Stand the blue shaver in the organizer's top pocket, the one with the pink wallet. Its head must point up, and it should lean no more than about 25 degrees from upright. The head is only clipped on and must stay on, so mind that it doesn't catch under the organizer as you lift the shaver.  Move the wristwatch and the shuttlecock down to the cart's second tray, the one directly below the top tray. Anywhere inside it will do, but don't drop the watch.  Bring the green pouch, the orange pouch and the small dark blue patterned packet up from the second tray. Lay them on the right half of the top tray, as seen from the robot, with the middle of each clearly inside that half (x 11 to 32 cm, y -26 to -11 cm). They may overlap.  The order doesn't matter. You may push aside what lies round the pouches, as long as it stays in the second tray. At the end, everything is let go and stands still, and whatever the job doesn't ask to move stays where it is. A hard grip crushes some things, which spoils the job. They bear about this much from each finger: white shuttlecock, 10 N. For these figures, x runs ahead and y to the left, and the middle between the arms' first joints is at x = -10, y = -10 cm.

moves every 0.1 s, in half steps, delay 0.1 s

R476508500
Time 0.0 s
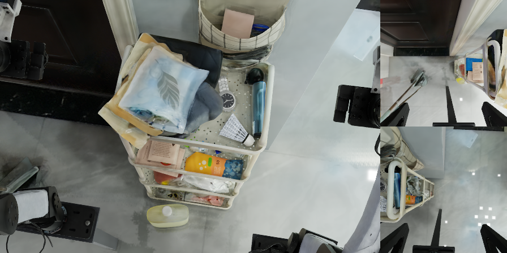C571 R582695323505590544599501487094 L418694347507589546599500485094

R450516502
R425522502500502500492
R419518501504506499492
R425516502506510499495
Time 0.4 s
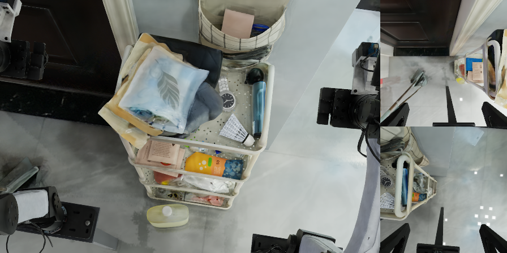C571 R574699324502591542600502491092 L418694347507589546599500485094

R456510501506514499500
R458510505506516499495
R448512506508514499495
R430518505506512497500
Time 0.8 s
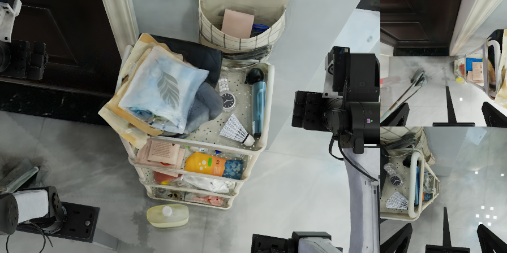C571 R562702324503591542600502490084 L418694347507589546599500485094

R452510503506512499500
R456510505508514499494
R451516508506516499494
R430522505506512497500
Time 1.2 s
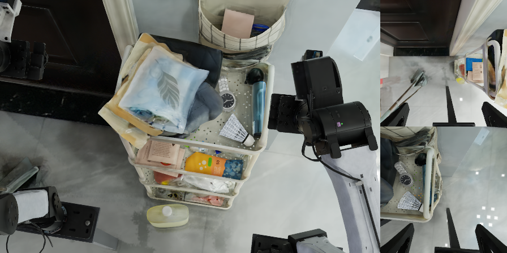C571 R551705323503590543599501490079 L418694347507589546599500485094

R451516508504512499500
R459518510504514497494
R463516510504514497494
R455516507504510497500
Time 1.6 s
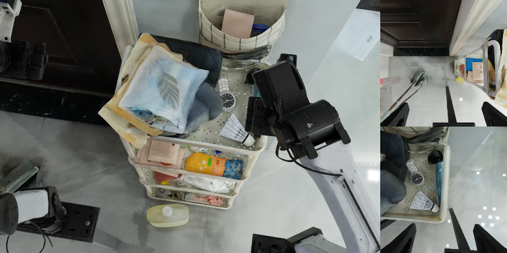C571 R540708324503590543599502489074 L418694347507589546599500485094

R459516506504510497500
R471514507504510497500
R485508506504510497500
R489508506504508497500
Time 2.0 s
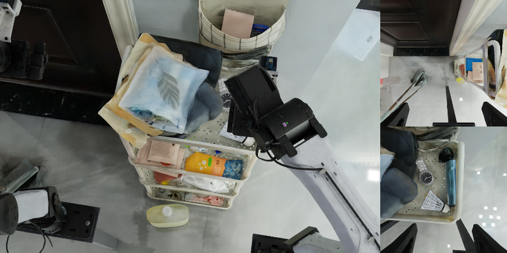C571 R533711324504590543599502488073 L418694347507589546599500485094

R491506505503508495500
R486508504503506495500
R486508504501504496500
R489506506503504495500
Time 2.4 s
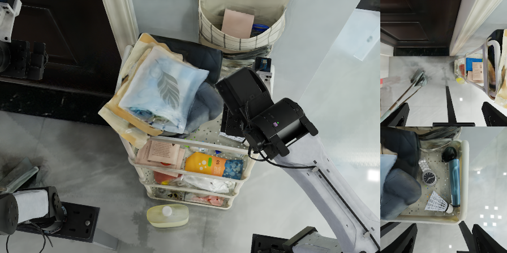C571 R530712324504590544599502486073 L418694347507589546599500485094

R489506506503504495500
R491504505503504495500
R497502505503504495500
R501500504503504495500
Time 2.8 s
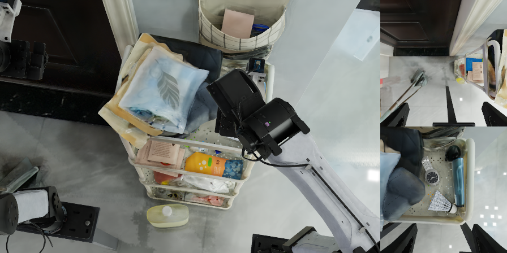C571 R528713324505590544599502486073 L418694347507589546599500485094

R503498504
R505498503
R505498503
R503498504
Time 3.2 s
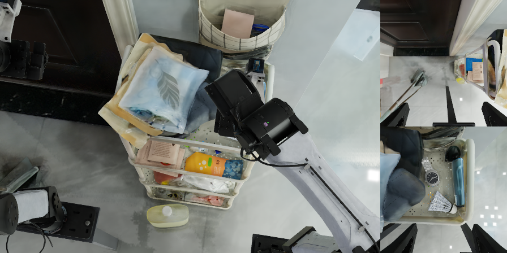C571 R528713324506590544599501485073 L418694347507589546599500485094

R503500504
hold
hold
hold
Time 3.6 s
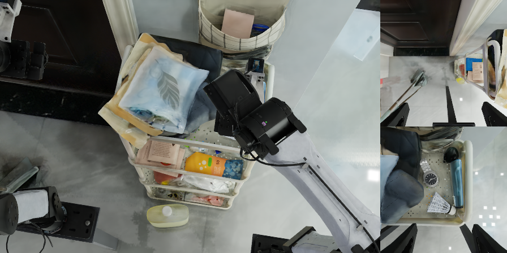C571 R528713325507589545599500484073 L418694347507589546599500485094

hold
R500502500498490502500
R498506502498482500500
R498514502498466500500
R498522500496454501500
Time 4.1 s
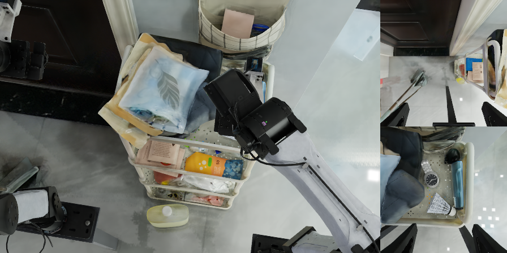C571 R528713325506589545599499488073 L418694347507589546599500485094

R496522501496444503500
R490518502499440504500
R485516504499436504500
R482518503499434504500
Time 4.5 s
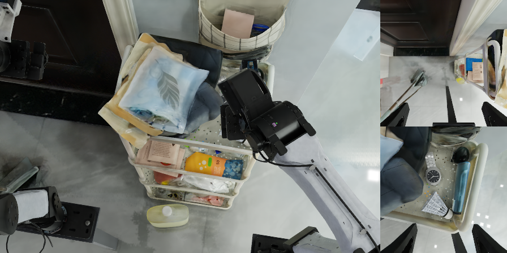C571 R529718326499590543600497509073 L418694347507589546599500485094

R482518503499432506500
R482518501499432506500
R482516501499432506500
R480514501501432506500
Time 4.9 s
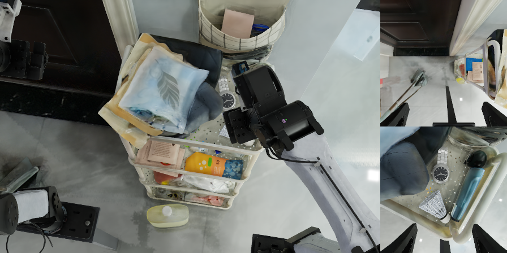C571 R529722327488591539593497536073 L418694347507589546599500485094

R480518499499432506500
R479522497497432507500
R481528497497432507500
R481530497495430507500
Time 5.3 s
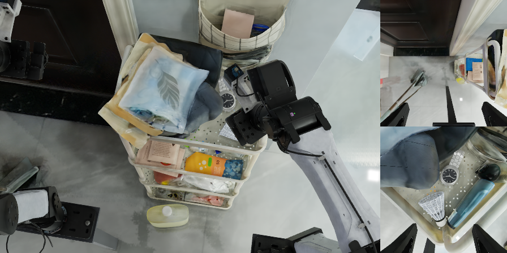C571 R529724328478592533580497560073 L418694347507589546599500485094

R481528495495430507500
R479526495495430507500
R481520493497432509500
R481512493497436509500
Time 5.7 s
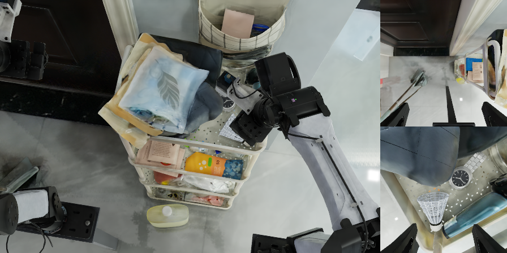C571 R529730329471593523559499581073 L418694347507589546599500485094

R483502493500450510500
R483500493498452510500
R484502490498454510500
R487502492496458511500
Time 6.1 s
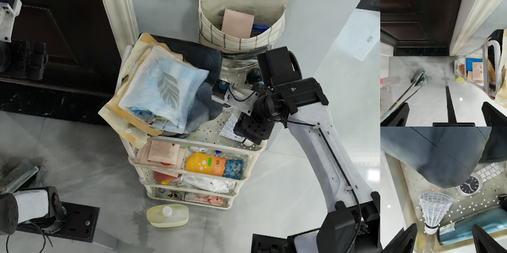C571 R528732329468593515539499592073 L418694347507589546599500485094

R488504490496462511500
R488502488494466511500
R488496488496474511500
R486492486494482511500
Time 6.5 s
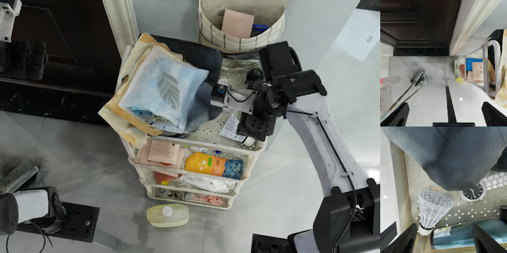C571 R528734330466594510524499597073 L418694347507589546599500485094

R488490486496488511500
R488490488494492511500
R488492488494494511500
R488492488494496511500
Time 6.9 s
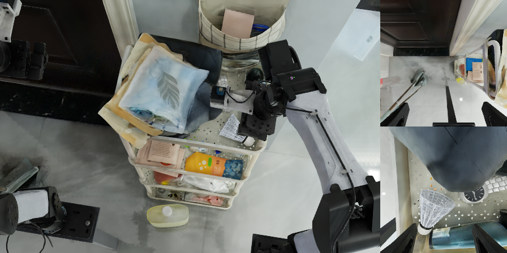C571 R528734330465593508519498598073 L418694347507589546599500485094

R490494489494496511500
R493496491495498509500
R495496495
R497498496
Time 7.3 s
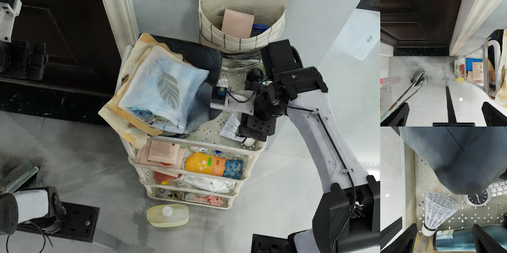C571 R527733329461592505518502598073 L418694347507589546599500485094

R498500500
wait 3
R494516503
R488534504
R484550502502500498505
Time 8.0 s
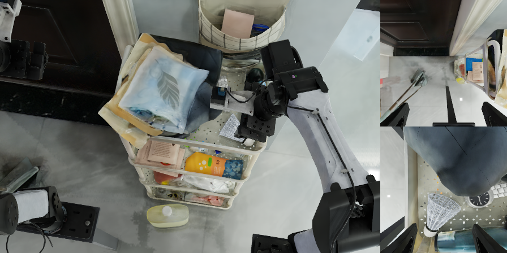C571 R526734329460592505517502598073 L418694347507589546599500485094

R480562499500502498505
R480556499
R483544505
R489540506
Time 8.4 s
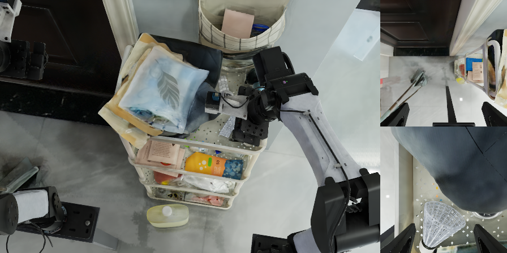C571 R524740329460591504517503599077 L418694347507589546599500485094

R488536504
R492530501
R496522499
R500516498499502496495
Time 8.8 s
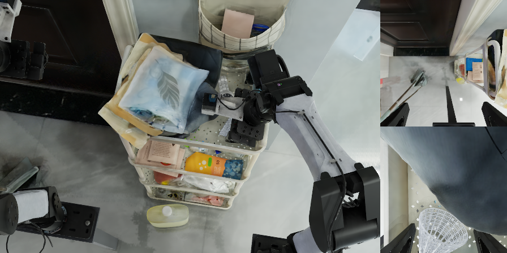C571 R522744329459591505517502598077 L418694347507589546599500485094

R501514496499502494495
R501516494497502494495
R501516494497502494495
R503514495499500496495
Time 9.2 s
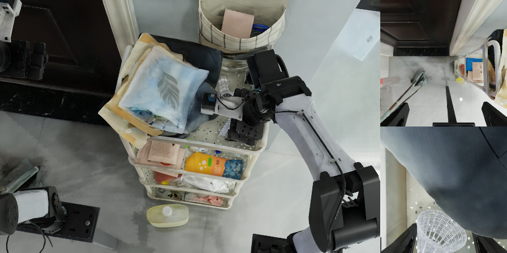C571 R522744330459591505517502598071 L418694347507589546599500485094

R503510495499500496495
R504504499500500498495
R502500502500500498495
R500500500500500500495
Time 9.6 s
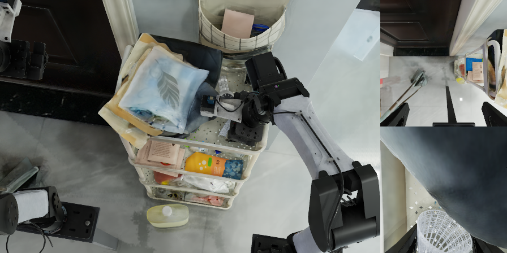C571 R522746329461592505518502598064 L418694347507589546599500485094

hold
hold
hold
hold
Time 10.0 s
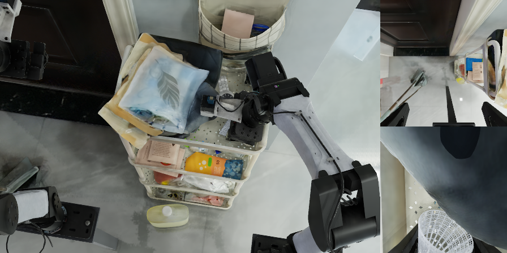C571 R522746329461592505518502598061 L418694347507589546599500485094

hold
R500498500500500500495
R500498500500500500495
R500498500500500500495
hold
R500498500500500500495
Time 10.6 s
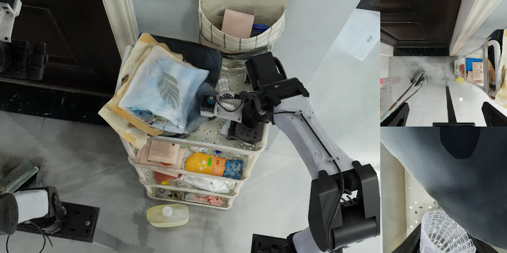C571 R522746329461592505518502598055 L418694347507589546599500485094

hold
R500486502500500500495
R501474504
R499458506
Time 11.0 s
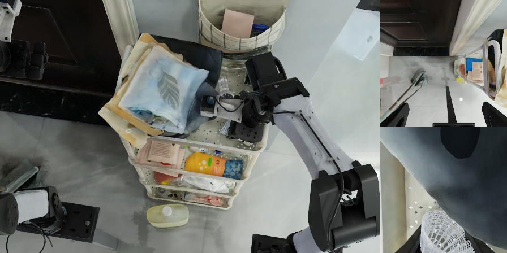C571 R522745329461592505518503598050 L418694347507589546599500485094

R499444508
R503428504502500500495
R504418499500500500495
R507406495
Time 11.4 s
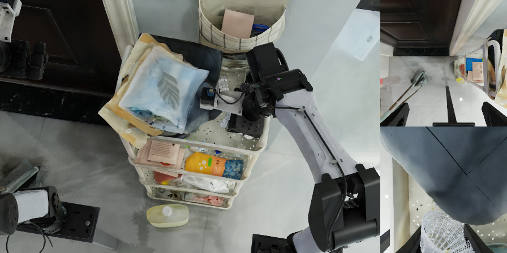C571 R522738331461592506518501598050 L418694347507589546599500485094

R511398490498500500509
R512406486
R511420482
R511452480494500499500
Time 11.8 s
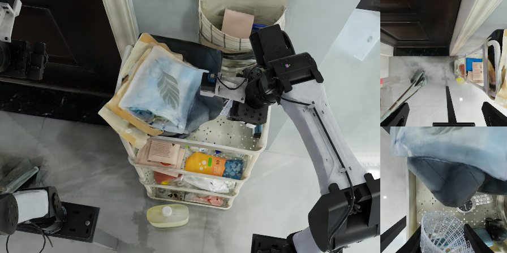C571 R521722332460591508518499598050 L418694347507589546599500485094

R510478484494500499500
R508496489494500499500
R507496493
R506496499
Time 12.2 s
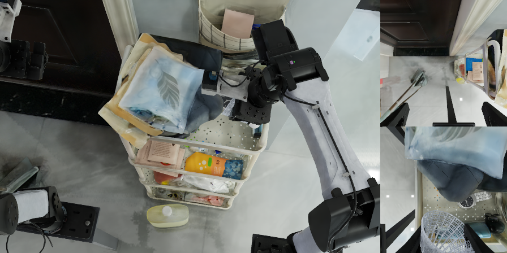C571 R522719330461592506518501598050 L418694347507589546599500485094

R506494501
R504494501
R502494502
hold
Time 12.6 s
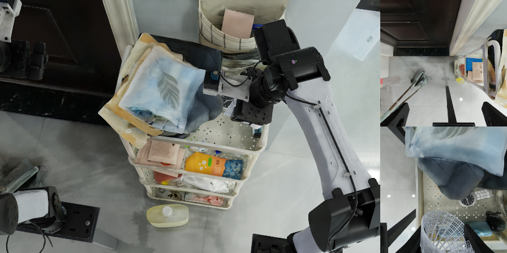C571 R523718330461592505518502598050 L418694347507589546599500485094

hold
hold
hold
hold
